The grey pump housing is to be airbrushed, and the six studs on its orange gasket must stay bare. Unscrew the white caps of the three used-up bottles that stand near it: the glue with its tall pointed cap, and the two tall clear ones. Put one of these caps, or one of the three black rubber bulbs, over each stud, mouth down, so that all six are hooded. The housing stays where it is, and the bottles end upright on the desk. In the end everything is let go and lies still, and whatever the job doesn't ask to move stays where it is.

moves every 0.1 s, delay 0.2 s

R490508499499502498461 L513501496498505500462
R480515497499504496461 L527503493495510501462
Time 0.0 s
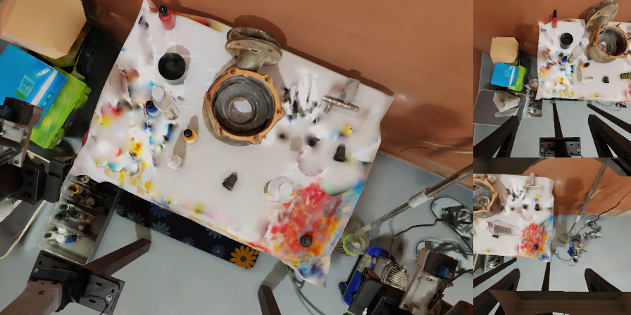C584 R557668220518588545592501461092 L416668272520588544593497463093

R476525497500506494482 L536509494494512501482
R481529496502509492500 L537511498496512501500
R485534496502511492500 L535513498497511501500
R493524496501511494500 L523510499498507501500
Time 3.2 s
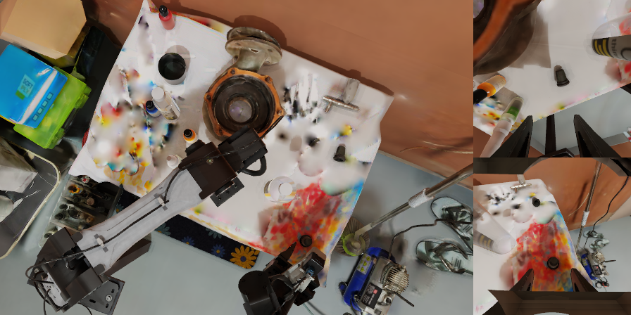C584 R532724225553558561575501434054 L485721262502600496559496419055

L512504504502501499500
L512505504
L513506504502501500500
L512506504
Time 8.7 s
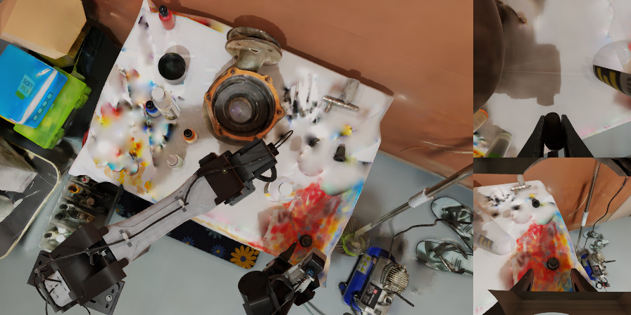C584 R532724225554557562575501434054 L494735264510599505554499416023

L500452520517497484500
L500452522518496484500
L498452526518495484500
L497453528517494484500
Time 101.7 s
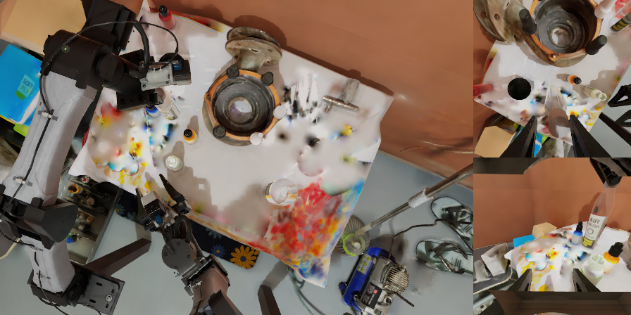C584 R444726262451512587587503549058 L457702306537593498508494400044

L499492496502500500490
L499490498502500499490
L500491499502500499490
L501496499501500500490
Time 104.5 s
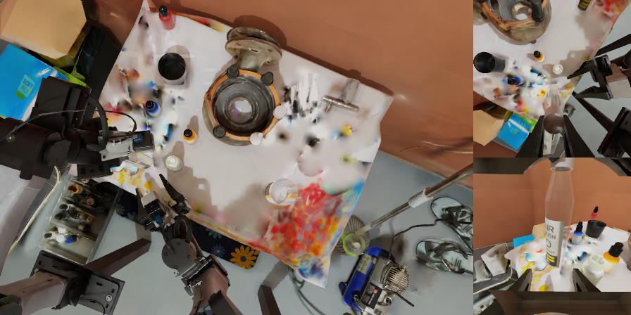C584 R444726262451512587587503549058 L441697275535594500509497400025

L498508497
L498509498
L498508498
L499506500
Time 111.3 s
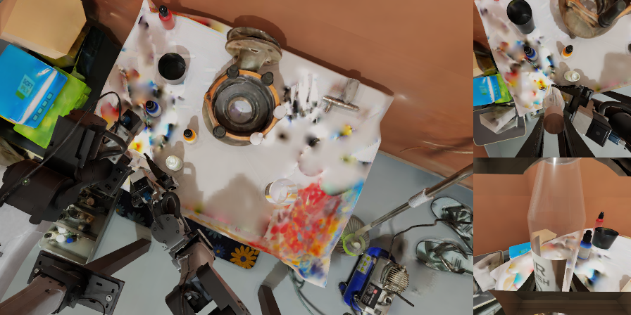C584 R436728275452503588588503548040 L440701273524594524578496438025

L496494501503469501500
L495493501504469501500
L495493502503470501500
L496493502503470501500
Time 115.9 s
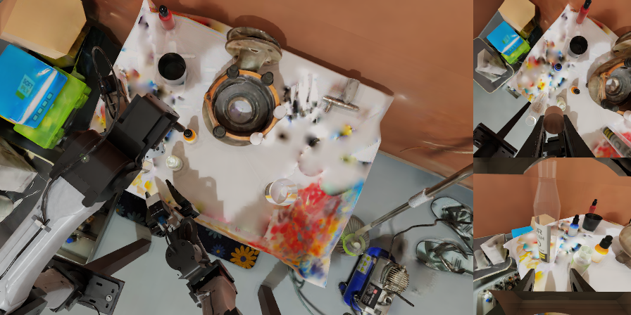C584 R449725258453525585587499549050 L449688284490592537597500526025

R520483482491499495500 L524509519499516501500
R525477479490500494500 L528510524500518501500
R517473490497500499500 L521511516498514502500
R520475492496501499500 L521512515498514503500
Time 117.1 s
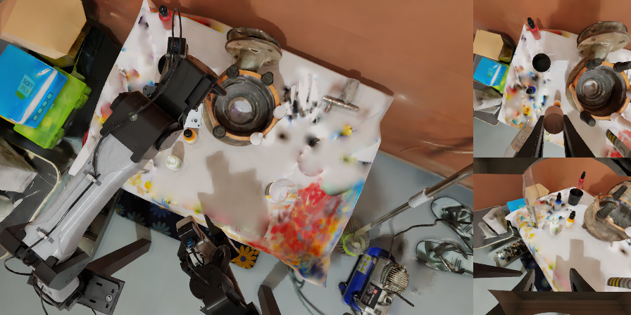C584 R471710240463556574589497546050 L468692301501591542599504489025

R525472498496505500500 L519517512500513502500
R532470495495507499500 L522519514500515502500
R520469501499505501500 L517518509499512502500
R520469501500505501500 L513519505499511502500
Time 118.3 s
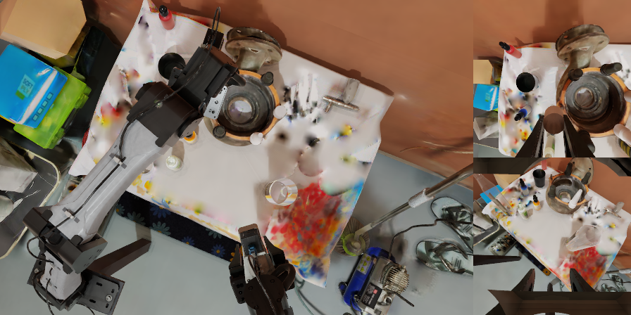C584 R501692232486574566598499522050 L479699310509589546593508465025

R530477496498511501500 L501513498497502501500
R536474495498513501500 L501512499497502501500
R537473495499514501500 L501507499
R537474495500515501500 L501503500
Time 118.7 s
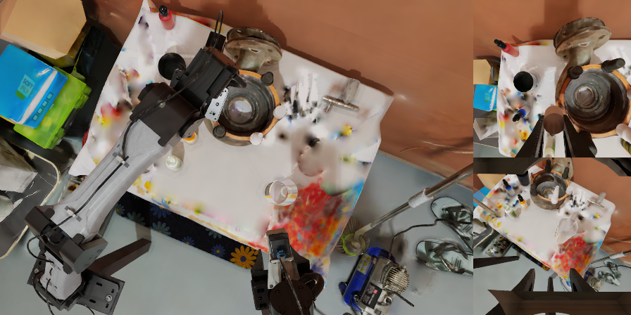C584 R512687230494576564600499510050 L479701309509590544593508463025

R534477495500514501500 L500500501
R530480495500512501500
R525484495500510501500
R521487496500509501500 L499498501
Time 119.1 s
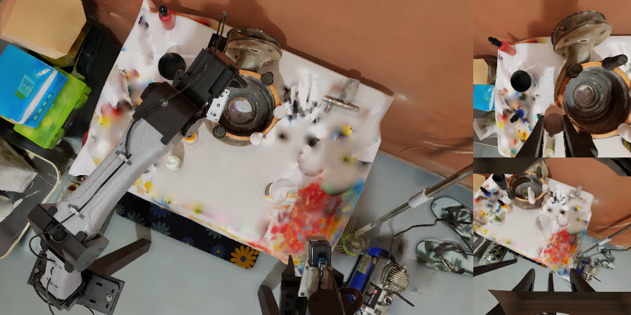C584 R523681227504578563600500494050 L479703309509590542592508462025

R517489497500507501500 L499498501
R512490499501505501500 L499498501
R509492498501504501500 L500498501
R507494497500503501500
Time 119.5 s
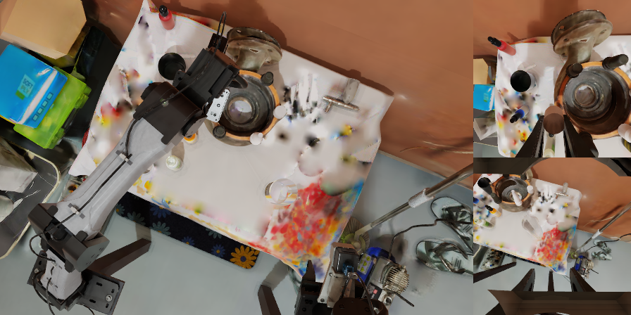C584 R532678225511578561598500482050 L479703309509590542592508462025

R507495496501503501500 L500498500
R507495495501503501500
R507495494501503501500
R506498495
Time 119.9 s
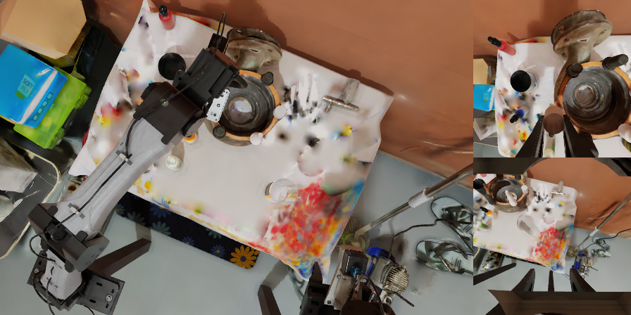C584 R534678224513579560598500479050 L479703309509590542592508462025

R503499497
R501500498
hold
hold
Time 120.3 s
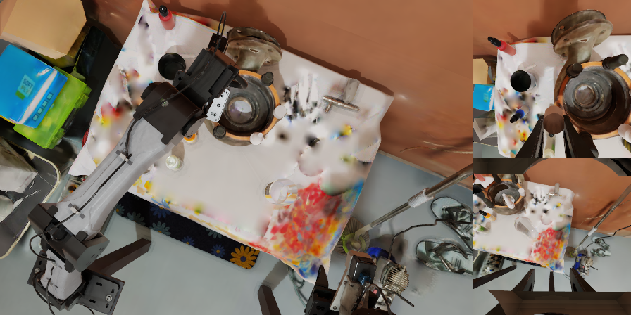C584 R536677223515577561597501475050 L479703309509590542592508462025

hold
hold
hold
hold
hold
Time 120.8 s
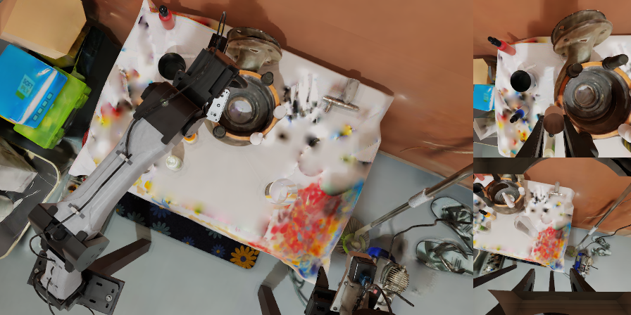C584 R536677222514578561597501475050 L479703309509590542592508462025

hold
hold
hold
R500498501
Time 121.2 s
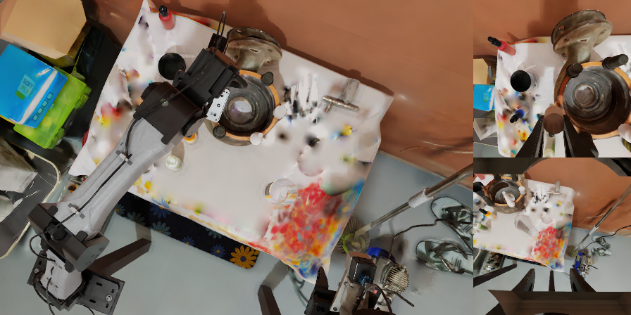C584 R536677222514578561597501476050 L479703309509590542592508462025

R500498501
R500498501
hold
hold
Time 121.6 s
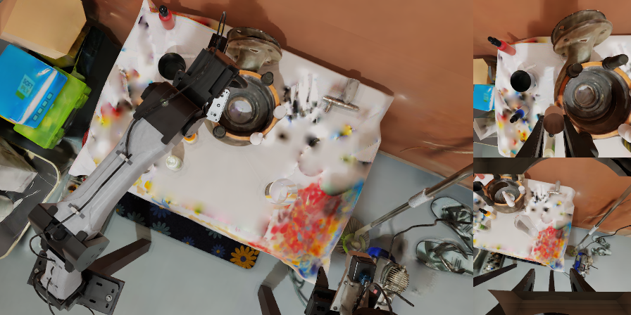C584 R536678222514578560597501476050 L479703309509590542592508462025

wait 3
L501504496
L502509491
L500513490
L500508491
L500500494
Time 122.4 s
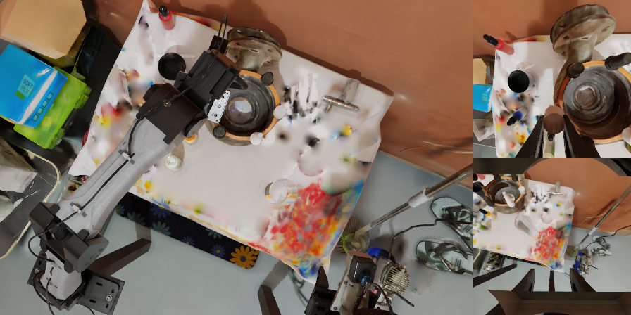C584 R536677222514578561597501476050 L480707308509591541592509462025

L499496496
L499495496
L499496496
L499497496
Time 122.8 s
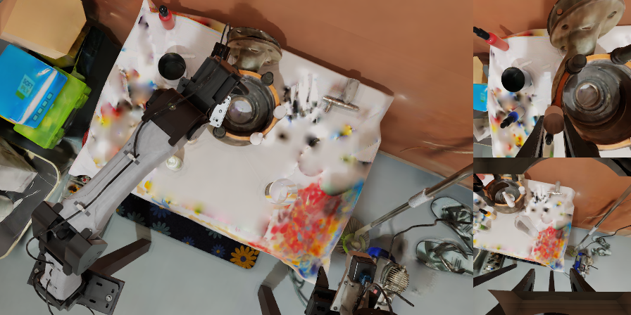C584 R536677222514578561597501476050 L480711307509591541592509461025

L499498496
L499498496
L499499496
L499499497
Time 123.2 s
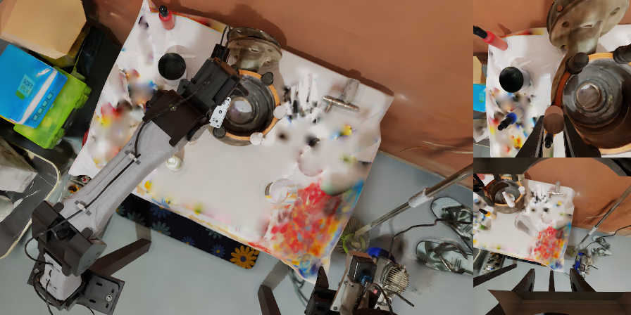C584 R536677222514578561597501476050 L480712307509591541592509461025

L499500496
L499497496
L499497496
L500498498
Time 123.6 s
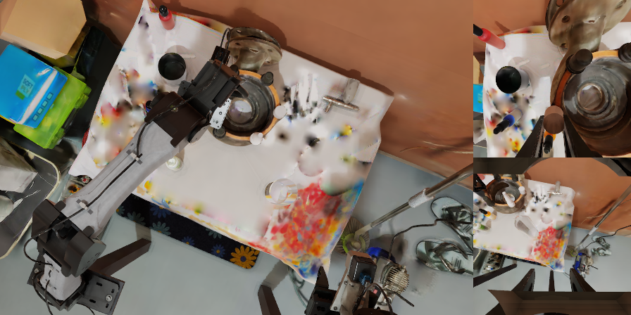C584 R536677222514578561597501476050 L480715307509591541592509461025

L500498497
L499497497
L499497497
L499497497
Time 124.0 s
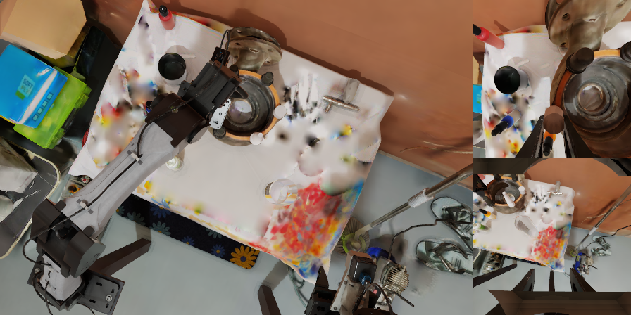C584 R536677222514578561597501476050 L480716307509591541592508461025

L499497497
L499497497
L499497497
L500497497
L500498499
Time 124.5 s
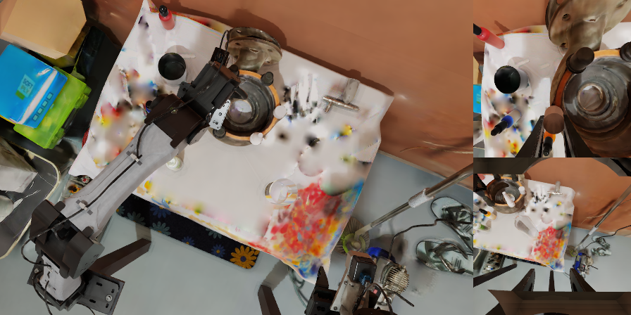C584 R536677222514578561597501476050 L480716307509590542592508462025

L499498500
L498498500
L499498501
L499498501
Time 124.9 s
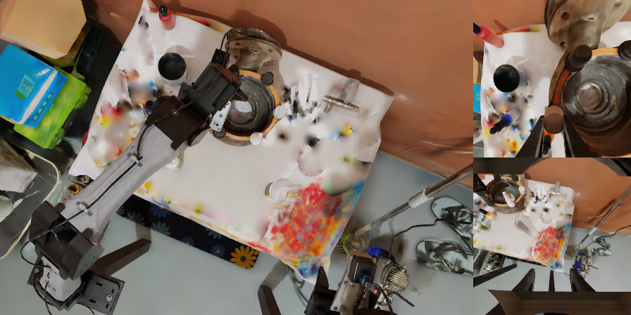C584 R536677222514578561597501476050 L480715306509590542592508462025

hold
hold
L500499501501500500516
L500499501501500500516
L500500501500500500510
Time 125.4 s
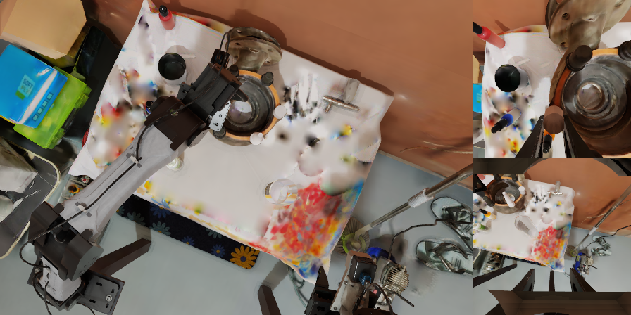C584 R536677222514578561597501476050 L480715306509590542592508462028

hold
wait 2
L501489498
L501477496
L496460490502502497500
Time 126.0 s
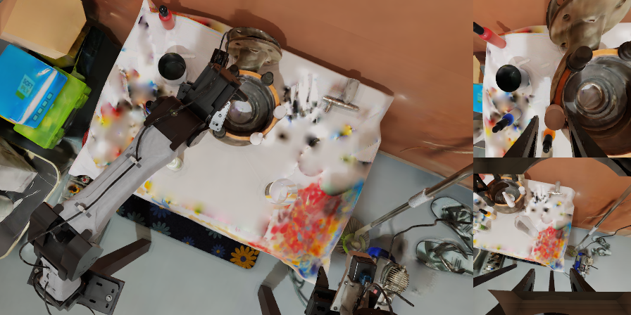C584 R536677222514578561597501476050 L479715306509590542592509462040

L492448485504504494500
L479448474504505494500
L470456466502507495500
L469472466500507496500
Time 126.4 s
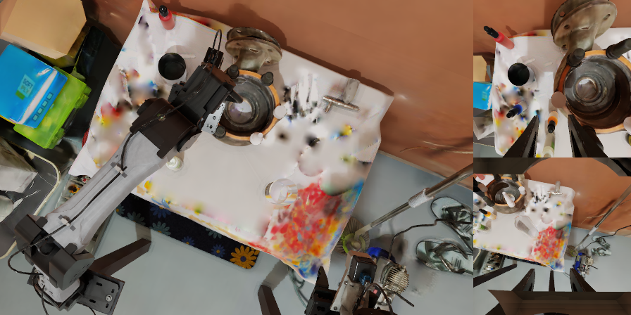C584 R536677222514578561597501476050 L477703302511589544592508462040

L471483471499507497500
L474490475498506498500
L475491476499506498500
L475490475499506497500
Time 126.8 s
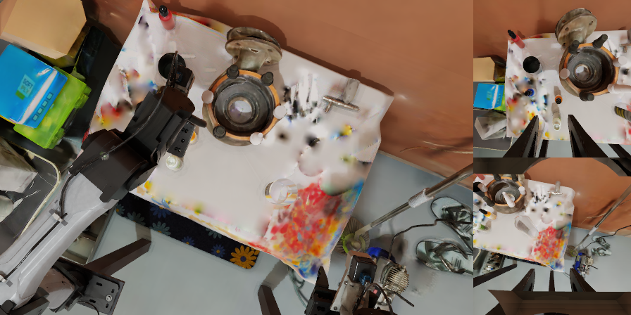C584 R536677222514578561597501476050 L466690292517587547591505458040

L475489475499506497500
L475489475500506497500
L474491473499505498500
L474494473498505499500
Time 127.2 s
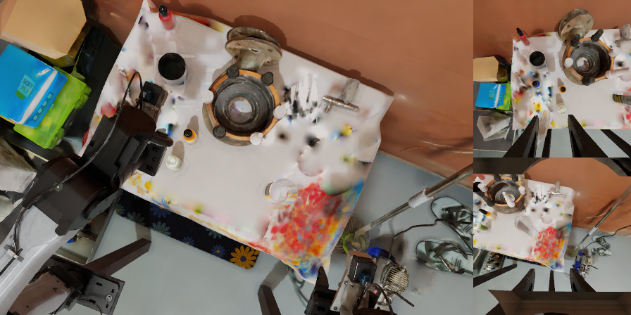C584 R536677222514578561597501476050 L456683284522584549589502455040

L475494473499505499500
L475496473499505499500
L476497473499504499500
L479500476499504499500
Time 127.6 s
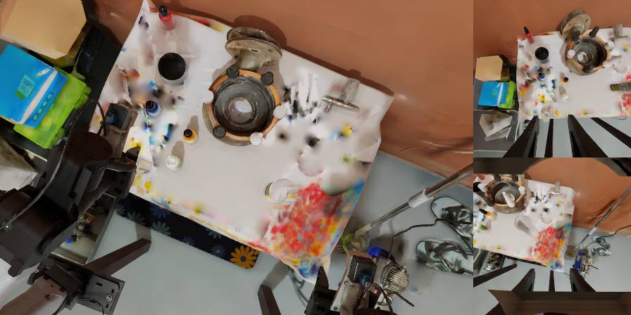C584 R536677222514578561597501476050 L446678275526582551589501454040

L484503480499504499500
L487506483498504500500
L491508486497504500500
L494508490496503500500
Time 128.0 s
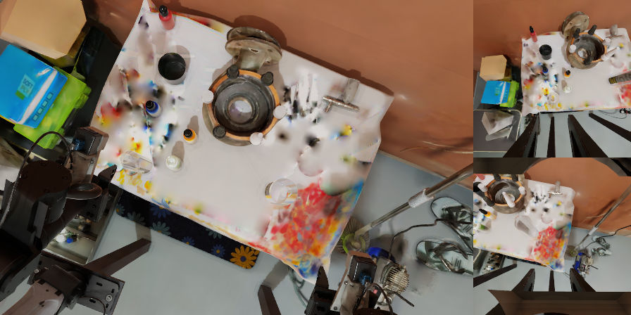C584 R536677222514578561597501476050 L438674268528580554588500453040

L497510491496503501500
L498512492496503501500
L498513492496503501500
L498512492497503500500
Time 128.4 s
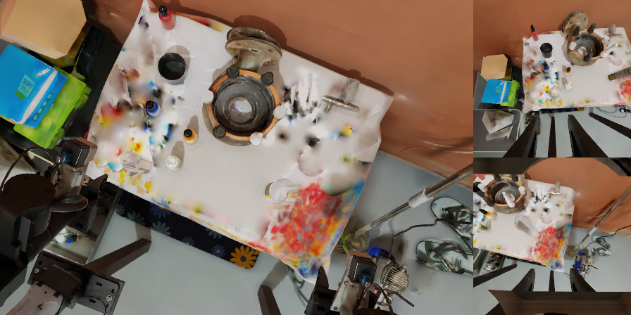C584 R536677222514578561597501476050 L435674264529579554588500453040

L498511493497503500500
L499511494497503500500
L501509497497503501500
L503509499496503501500
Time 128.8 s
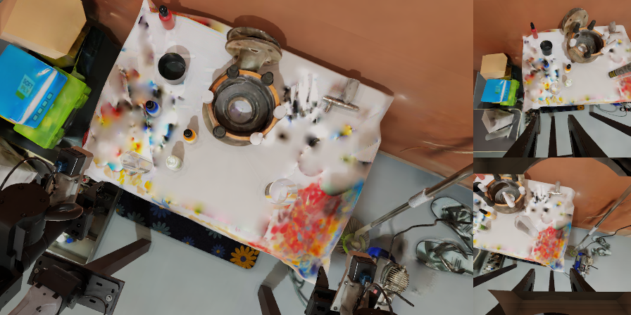C584 R536677222514578561597501476050 L433675261530578555588500452040

L503509500496503501500
L503509500496503501500
L503509500496502501500
L503509500496502501500
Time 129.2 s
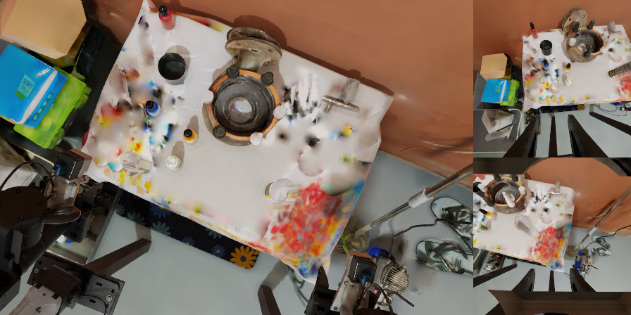C584 R536677222514578561597501476050 L432675260530578555588500452040

L503508501496502501500
L502507501497502501500
L502505501
L501502500
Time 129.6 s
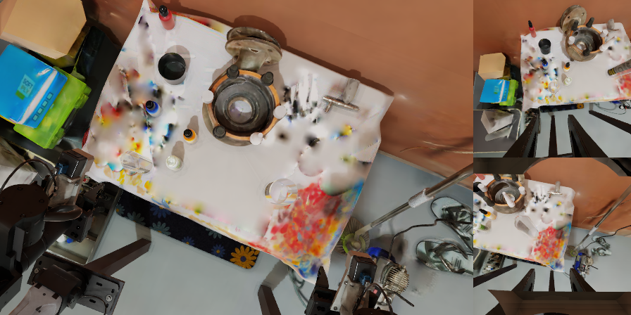C584 R536677222514578561597501476050 L433676260531579553587499450040

hold
hold
hold
hold
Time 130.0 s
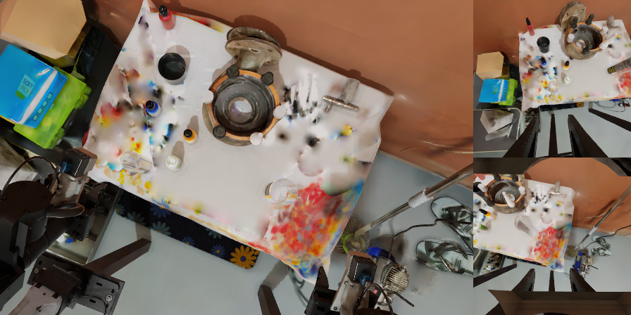C584 R536677222514578561597501476050 L433677260531580552586499449040

hold
hold
hold
hold
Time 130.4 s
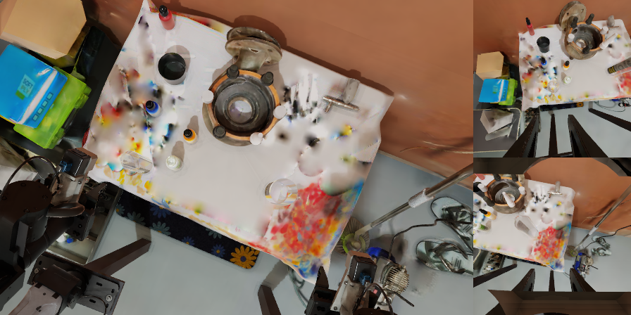C584 R536677222514578561597501476050 L433677260531580551586499449040

hold
hold
hold
hold
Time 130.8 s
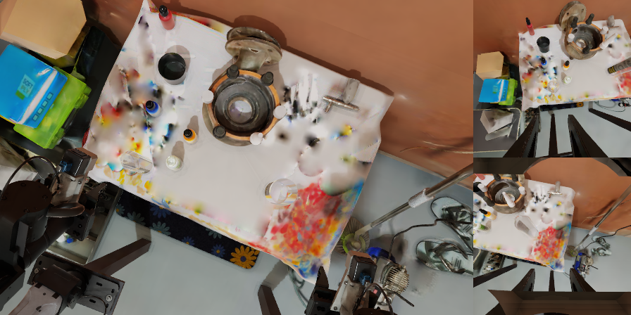C584 R536677222514578561597501476050 L433677260531580551586499449040

hold
hold
hold
hold
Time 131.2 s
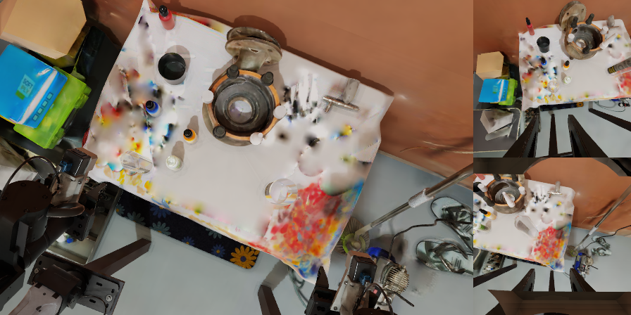C584 R536677222514578561597501476050 L433677260531580551586499449040

done
